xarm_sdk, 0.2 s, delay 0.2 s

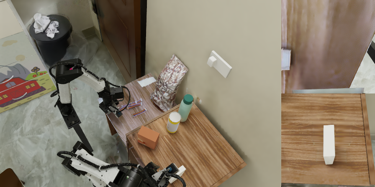R 220 -416 401, 71 3 -70, 4 -100 0, 94. L 237 159 39, 2 0 -100, -98 -22 -2, 61. Camera 46 -520 1285, 28 46 -84, 85 -52 0
right.set_servo_cartesian([220.1, -416.2, 401.3, -179.6, -45.5, 1.8])
right.set_gripper_position(846)
left.set_servo_cartesian([236.6, 158.9, 39.4, -179.1, 0.0, -77.4])
left.set_gripper_position(553)

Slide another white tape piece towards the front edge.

right.set_servo_cartesian([220.0, -415.9, 401.3, -179.6, -45.5, 1.8])
right.set_gripper_position(850)
left.set_servo_cartesian([229.9, 155.1, 17.2, -180.4, 0.8, -79.0])
left.set_gripper_position(490)
